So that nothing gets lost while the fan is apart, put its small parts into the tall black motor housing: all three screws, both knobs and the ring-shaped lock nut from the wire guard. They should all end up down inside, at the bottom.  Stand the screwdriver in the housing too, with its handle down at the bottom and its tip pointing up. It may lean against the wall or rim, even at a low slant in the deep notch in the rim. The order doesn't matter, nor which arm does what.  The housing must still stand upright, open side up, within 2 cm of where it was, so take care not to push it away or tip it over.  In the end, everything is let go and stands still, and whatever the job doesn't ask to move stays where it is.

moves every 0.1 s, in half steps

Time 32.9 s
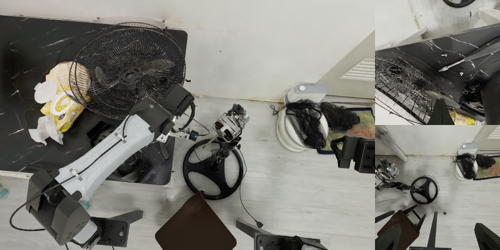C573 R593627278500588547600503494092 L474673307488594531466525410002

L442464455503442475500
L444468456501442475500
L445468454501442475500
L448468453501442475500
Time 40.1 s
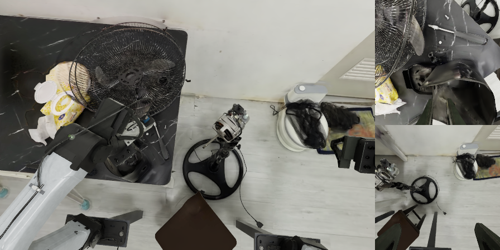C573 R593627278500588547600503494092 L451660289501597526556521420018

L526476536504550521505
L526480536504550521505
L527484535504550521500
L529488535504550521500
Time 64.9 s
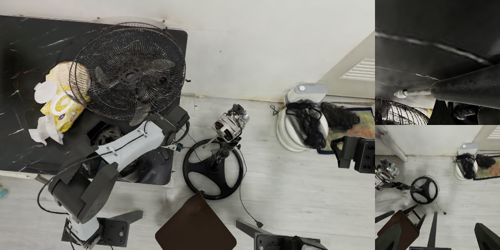C573 R593627278500588547600503494092 L459700305458587527461509408002

L546386510517492483500
L557370503521492480500
L546378497520486478500
L536394497519482475500
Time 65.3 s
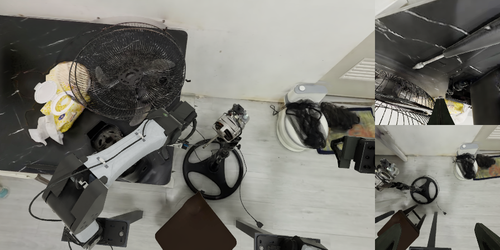C573 R593627278500588547600503494092 L464686303460587528465514407002

L513406501520472471500
L497408503521464470500
L481422488517460468500
L471436475514458471500
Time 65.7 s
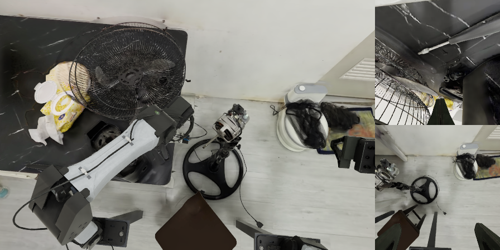C573 R593627278500588547600503494092 L463677302466590528481523404002

L469440470513456468500
L470446467512456470500
L474446473513456467500
L474444473513456467500
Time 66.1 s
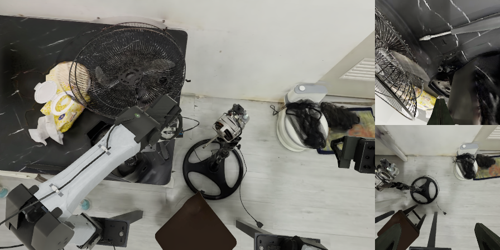C573 R593627278500588547600503494092 L459670298473593527504529404002

L473446470511454468500
L474448468511454468500
L472452467509454467500
L471456465509454467500
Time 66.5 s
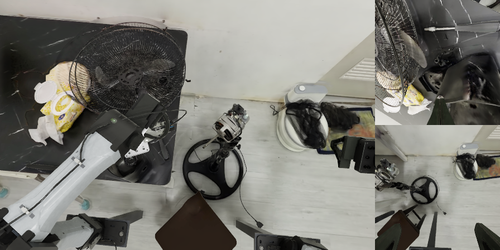C573 R593627278500588547600503494092 L455664294482595526529531409002

L473462465510454465500
L477468467510456465500
L474476462505456465500
L475484460505456465500
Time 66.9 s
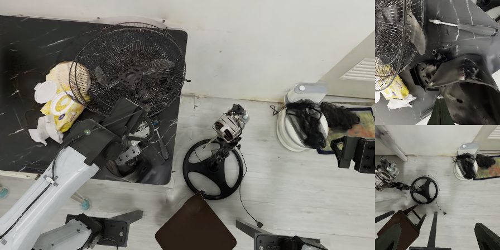C573 R593627278500588547600503494092 L450661288490596526552527419002

L478496463503454467500
L482506469503454467500
L487522480500456468500
L491534486499458470500
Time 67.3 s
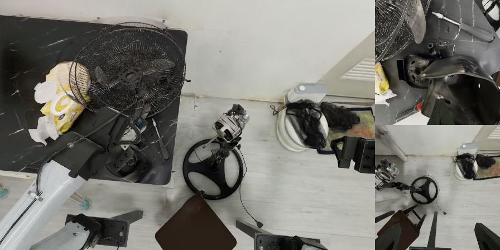C573 R593627278500588547600503494092 L447665284499597525572518433002

L497550492495464474500
L500562496493468480500
L500564494493476484500
L499562491494484489500
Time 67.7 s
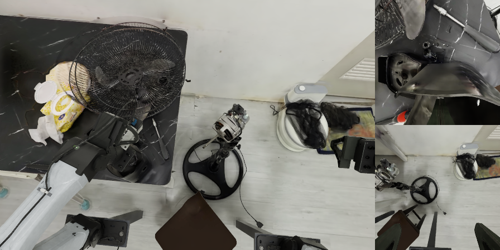C573 R593627278500588547600503494092 L447677284505597524582510443002

L498546488497488492500
L502536490493496497500
L504528491491500501500
L506524491490504503500
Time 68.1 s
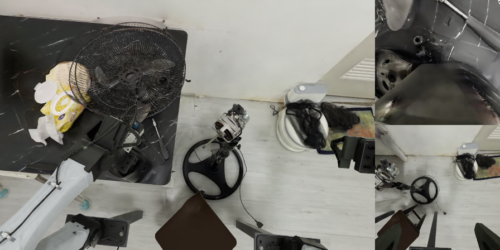C573 R593627278500588547600503494092 L447684283505598519583507444002

L506518491492504503500
L505512493495504502500
L504512495495502502500
L502512494495502502500
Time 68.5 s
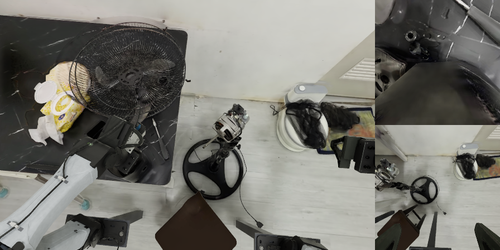C573 R593627278500588547600503494092 L447687282503599515582506443002

L500514494493502501500
L501510496495502502500
L501506496
L503502499
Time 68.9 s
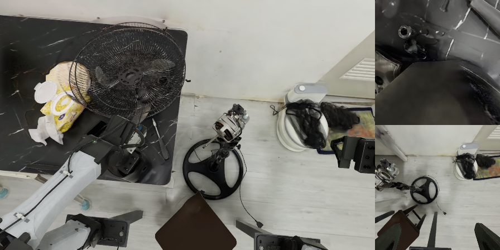C573 R593627278500588547600503494092 L447689281501599511582505443002

hold
hold
hold
hold
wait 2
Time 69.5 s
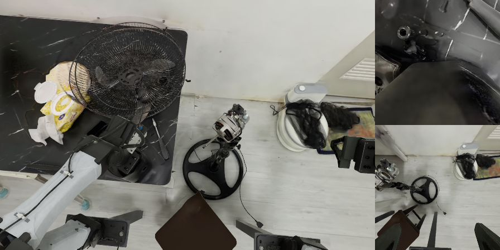C573 R593627278500588547600503494092 L447689281501599511582505443002

hold
hold
L500498500500500500521
L500498500500500500521
L500498500500500500511
